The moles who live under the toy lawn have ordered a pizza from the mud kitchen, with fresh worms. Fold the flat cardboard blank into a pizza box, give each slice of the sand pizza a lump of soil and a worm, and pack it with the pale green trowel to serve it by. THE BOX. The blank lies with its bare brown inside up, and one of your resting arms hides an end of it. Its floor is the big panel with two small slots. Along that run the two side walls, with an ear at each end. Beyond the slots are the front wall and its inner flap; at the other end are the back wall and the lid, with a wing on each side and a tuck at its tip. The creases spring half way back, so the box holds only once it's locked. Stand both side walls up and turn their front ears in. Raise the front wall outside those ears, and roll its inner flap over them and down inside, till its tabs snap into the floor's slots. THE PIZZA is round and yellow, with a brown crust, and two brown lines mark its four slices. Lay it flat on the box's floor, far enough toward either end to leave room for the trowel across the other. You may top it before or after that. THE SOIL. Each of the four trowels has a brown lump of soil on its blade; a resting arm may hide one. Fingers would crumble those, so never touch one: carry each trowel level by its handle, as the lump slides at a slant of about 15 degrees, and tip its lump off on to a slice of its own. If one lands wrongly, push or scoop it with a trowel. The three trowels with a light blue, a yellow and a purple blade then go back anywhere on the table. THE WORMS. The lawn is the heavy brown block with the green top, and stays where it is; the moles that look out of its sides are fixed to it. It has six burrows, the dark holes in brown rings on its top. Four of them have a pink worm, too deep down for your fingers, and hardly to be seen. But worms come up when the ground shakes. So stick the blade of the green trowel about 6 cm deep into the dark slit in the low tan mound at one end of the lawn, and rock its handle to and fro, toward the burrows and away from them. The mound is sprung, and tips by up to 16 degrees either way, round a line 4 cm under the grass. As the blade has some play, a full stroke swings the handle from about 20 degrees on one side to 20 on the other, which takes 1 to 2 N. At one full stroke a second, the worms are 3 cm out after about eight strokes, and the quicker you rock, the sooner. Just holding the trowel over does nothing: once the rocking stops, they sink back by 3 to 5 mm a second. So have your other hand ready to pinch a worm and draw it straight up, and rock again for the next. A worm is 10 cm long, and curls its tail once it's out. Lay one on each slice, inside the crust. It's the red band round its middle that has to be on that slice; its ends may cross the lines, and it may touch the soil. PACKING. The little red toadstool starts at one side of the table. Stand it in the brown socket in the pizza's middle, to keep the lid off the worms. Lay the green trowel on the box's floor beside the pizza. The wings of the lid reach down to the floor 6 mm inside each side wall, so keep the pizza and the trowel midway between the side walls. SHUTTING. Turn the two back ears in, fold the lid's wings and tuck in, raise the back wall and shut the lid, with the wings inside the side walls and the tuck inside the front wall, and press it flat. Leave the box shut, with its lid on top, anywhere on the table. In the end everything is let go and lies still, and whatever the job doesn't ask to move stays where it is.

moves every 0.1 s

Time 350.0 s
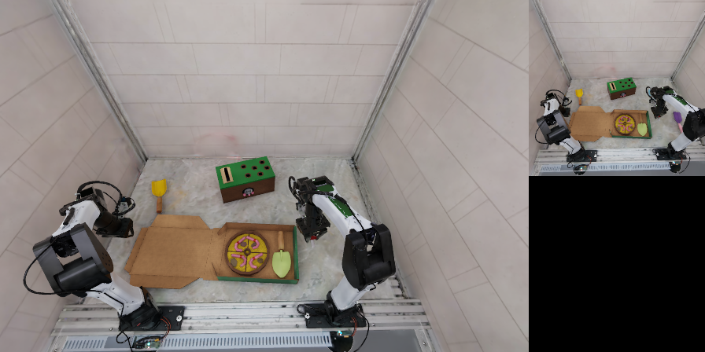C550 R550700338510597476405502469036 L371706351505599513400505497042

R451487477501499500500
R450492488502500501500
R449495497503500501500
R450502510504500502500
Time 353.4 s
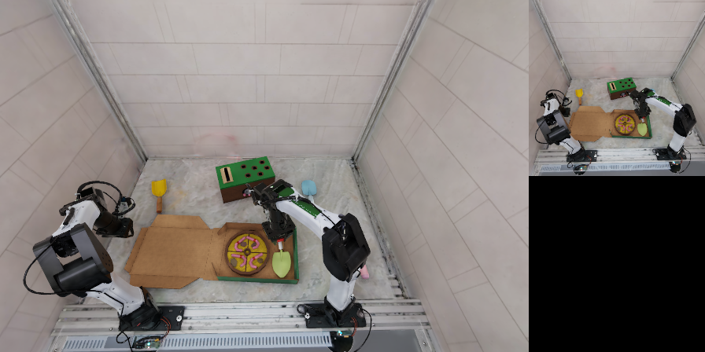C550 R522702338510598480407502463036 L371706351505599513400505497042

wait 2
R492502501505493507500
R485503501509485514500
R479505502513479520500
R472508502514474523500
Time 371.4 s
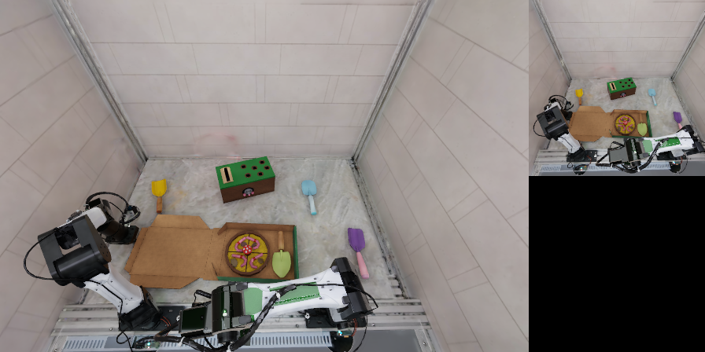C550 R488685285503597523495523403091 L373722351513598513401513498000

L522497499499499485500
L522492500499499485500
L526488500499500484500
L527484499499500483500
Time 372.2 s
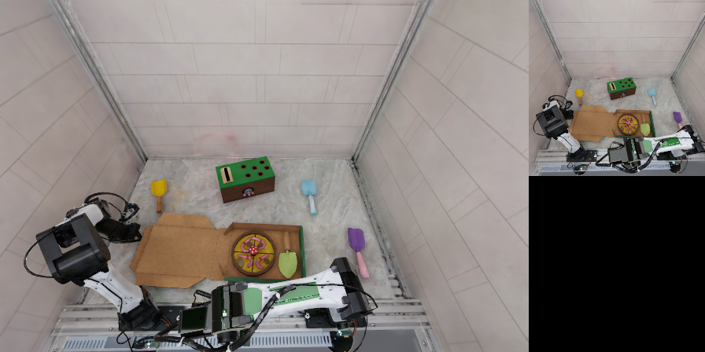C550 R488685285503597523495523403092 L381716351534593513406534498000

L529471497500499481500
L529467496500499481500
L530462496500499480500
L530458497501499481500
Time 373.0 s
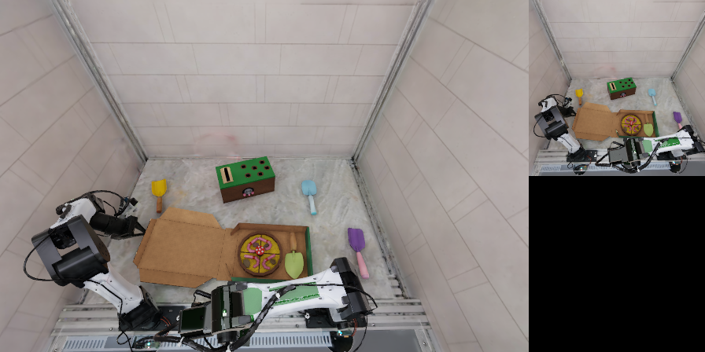C550 R487685285503597523495523403092 L392701351558580517419559497000

L540448493504496479500
L543446492505495478500
L545445492506494478500
L546446491505493478500
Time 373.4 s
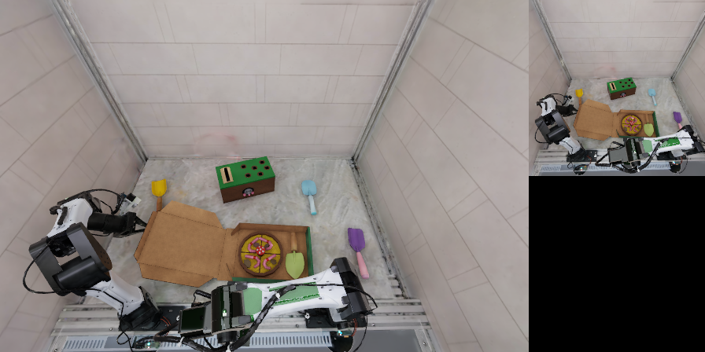C550 R487685285503597523495523403092 L400688350568569525429571498000

L549450490503493478500
L551453490502494478500
L552456490501495480500
L551459490500495481500
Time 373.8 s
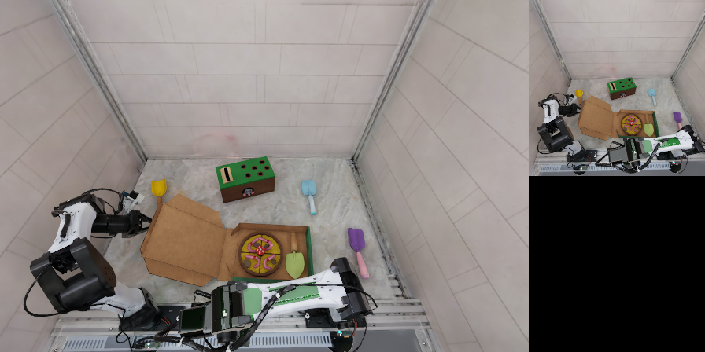C550 R487685285503597523495523403092 L413677348577556531441581499000

L551460491499495482500
L549462492499494483500
L548465493500494484500
L547467494500494485500
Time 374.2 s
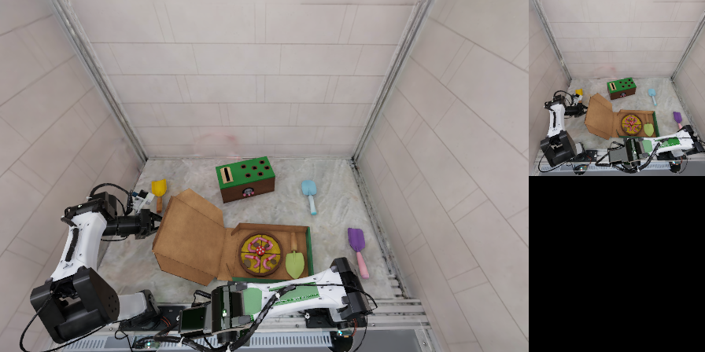C550 R487685285503597523495523403092 L428668344582546534451587499000

L547470496499495486500
L547472499499496487500
L546475500498496488500
L546476502499496489500
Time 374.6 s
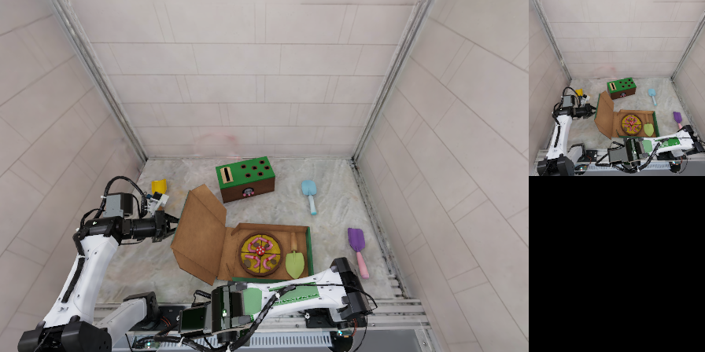C550 R488685284503597523495523403092 L444663340586538533461592497000

L544477504499495491500
L542478507500494493500
L540482509501493495500
L539486510502493497500
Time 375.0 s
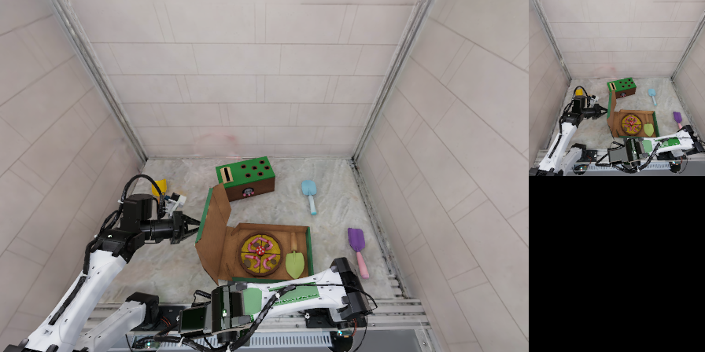C550 R488685284503597523495523403092 L459661338589535529465594495000

L538491511503493499500
L538492511504493500500
L538495512504493501500
L538497512504493501500
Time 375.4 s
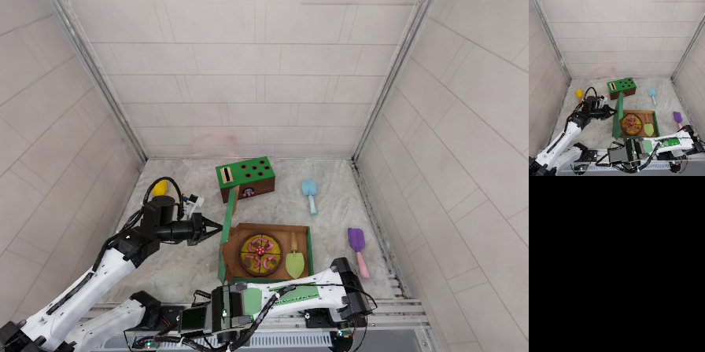C550 R488685284503597523495523403092 L472662337589538527463593494000

L538496512504493501500
L538493511505493500500
L522487519506493498500
L507478527508493496500
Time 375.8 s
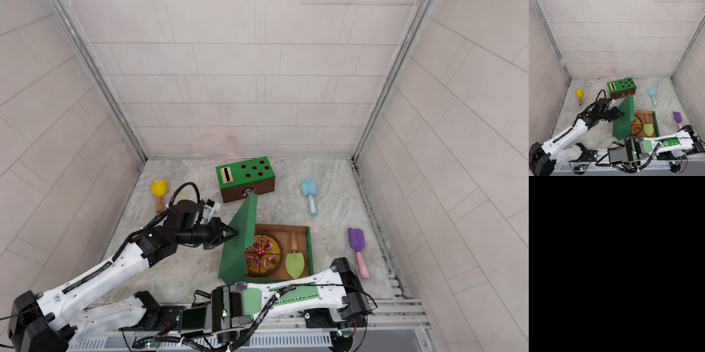C550 R488685284503597523495523403092 L482668336586544526457590491000

L491471537511496495500
L484470540513501495500
L487477539520513497500
L494485533526524500500
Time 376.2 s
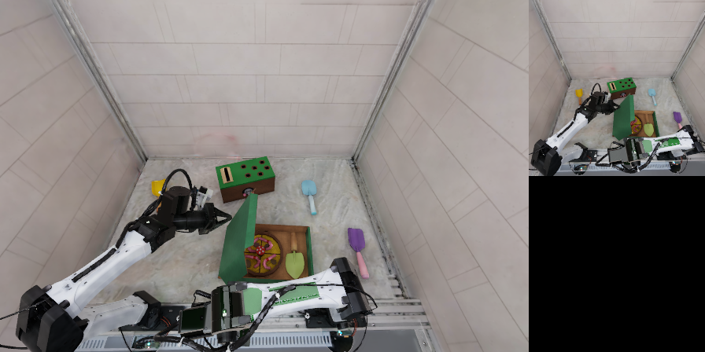C550 R488685284503597523495523403092 L476666350586541531458591496000

L502492529531533502500
L505493527536538502500
L505493526538540501500
L503494525540541501500
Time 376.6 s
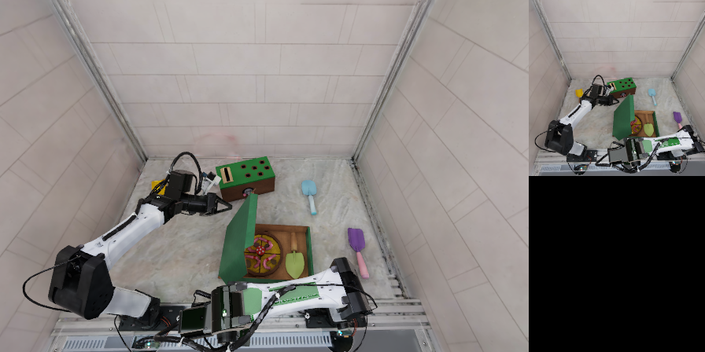C550 R488685284503597523495523403092 L476669362591540513458585532000

L502497524539541502500
L501500523539541502500
L499504521537541503500
L497507519535541503500
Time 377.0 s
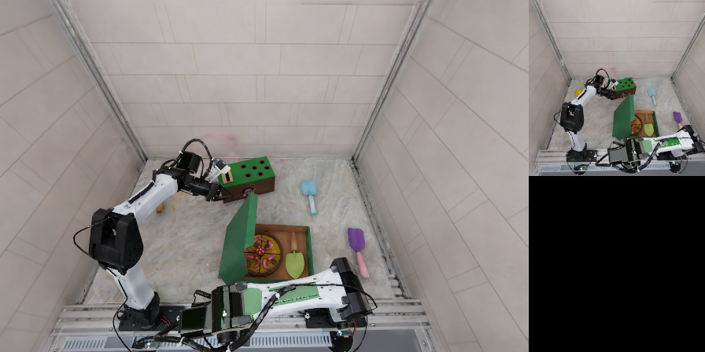C550 R488685284503597523495523403092 L478670374589545493473564572000

L496509517533540504500
L495510514531540504500
L497511509528536505500
L498514506524532506500
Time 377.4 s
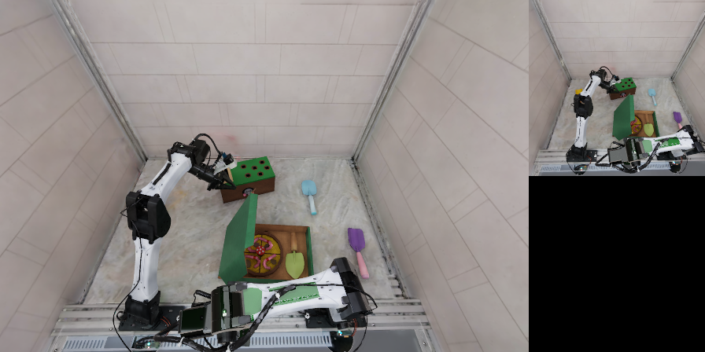C550 R488685284503597523495523403092 L479674384582553479501534594000

L504515499517524506500
L512515496512518505500
L521515491504513504500
L529515489499509504500
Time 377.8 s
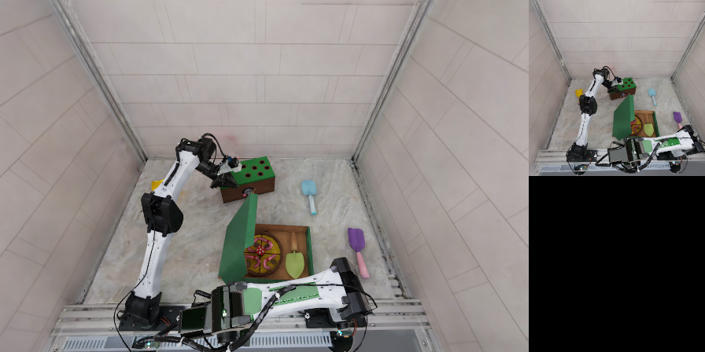C550 R488685284503597523495523403092 L482678387577559476516518597000

L533517490496506504500
L533517491494504504500
L521512492493502504500
L510507492493500504500
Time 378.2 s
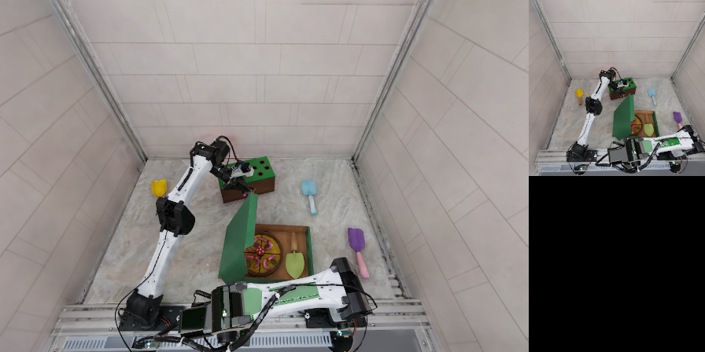C550 R488685284503597523495523403092 L492683386576560473521517596000

L502502492493500504500
L499499493494500503500
L499500493494500503500
L499501493494500503500
L499501493494500503500
L499501493494500503500
L499501493495500503500
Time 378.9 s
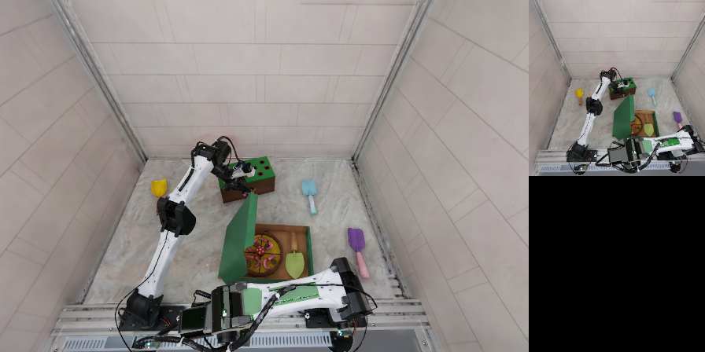C550 R488685284503597523495523403092 L493683386575560473521517596000

L499501493495500503500
L499501493495501503500
L499502493494501503500
L499502493494501503500
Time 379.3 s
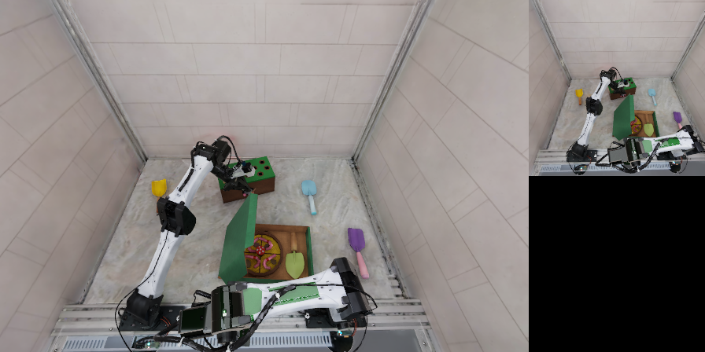C550 R488685284503597523495523403092 L493683386575560474520517596000

L499502493494501503500
L498502492494501502500
L497501492494501502500
L497500492494501502500
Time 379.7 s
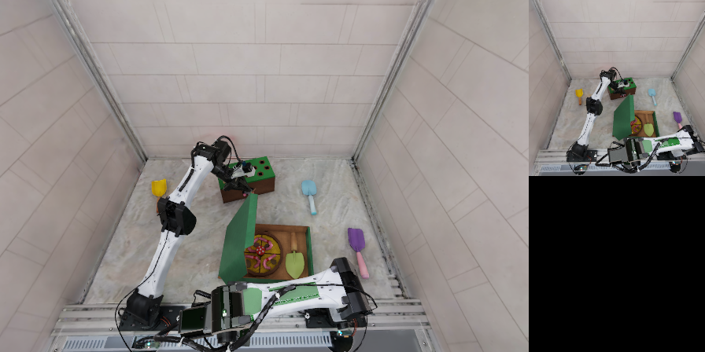C550 R488685284503597523495523403092 L493683386575560474520517597000

L498500492494501502500
L498500492494501502500
R500501503 L498502490494501502540
R500502507 L498503489494501502540
R499504509501501500500 L498504488494501502540
R498504510 L498506487494502502516
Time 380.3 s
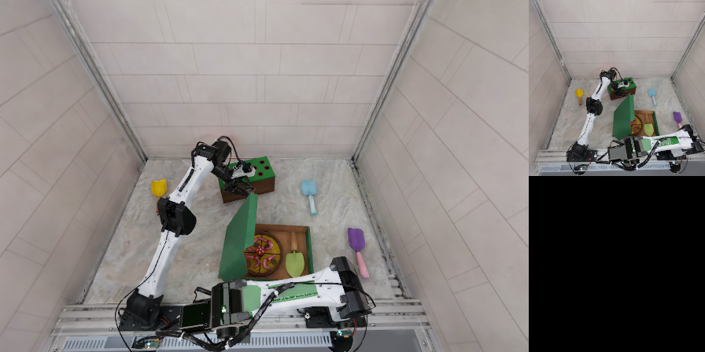C550 R488686286504597523494523403092 L493684386575560473520519596050

R500503513502500501500 L501507481493503502508
R503504516503500501500 L505502476495504501500
R506504521504500502500 L510492474500506498500
R508501524505499503500 L517480479508507494500
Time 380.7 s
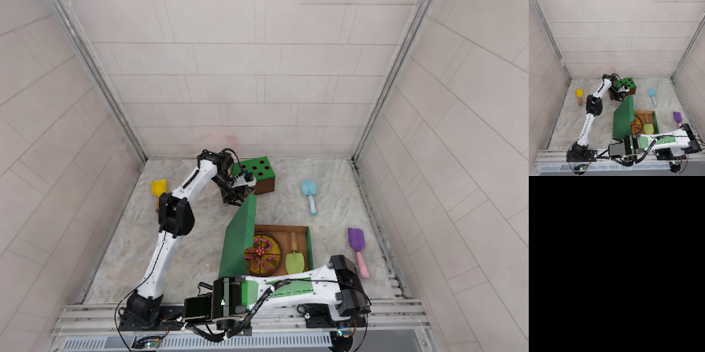C550 R490691291508597524494524403092 L492693378570559460520538591054

R508497526506499505500 L519477482511507492500
R507494529508499505500 L519480478508508492500
R506495530508499505500 L519482476507508492500
R506495530509498504500 L518482476506508492500
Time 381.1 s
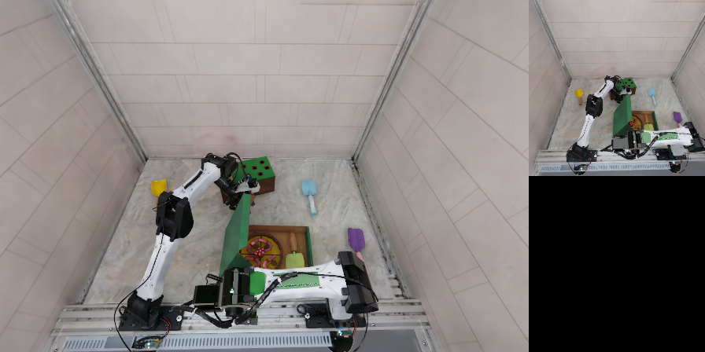C550 R493692298508596527494528404092 L495693370567559455525539589054

R505495529508499504500 L516482477505507492500
R504494528508499504500 L515481479506506491500
R504493526508499504500 L514480481506505491500
R505493526508499504500 L514479483506505490500
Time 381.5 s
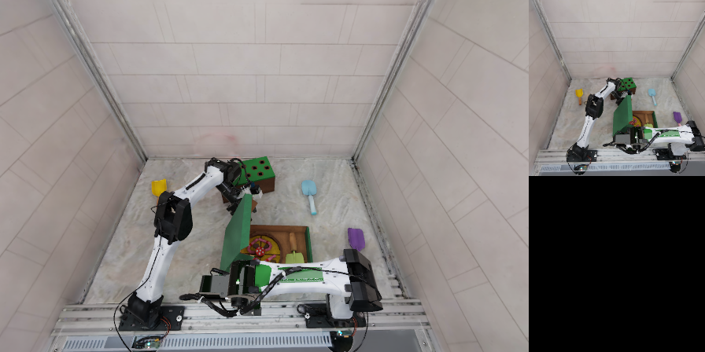C550 R495693303507595530497530405092 L497694363565558451529540587054

R505492524508501504500 L515479486506504491500
R506493522508502504500 L516481486504504492500
R506494518508503504500 L518482487503504492500
R506494514507502504500 L519484489502504493500
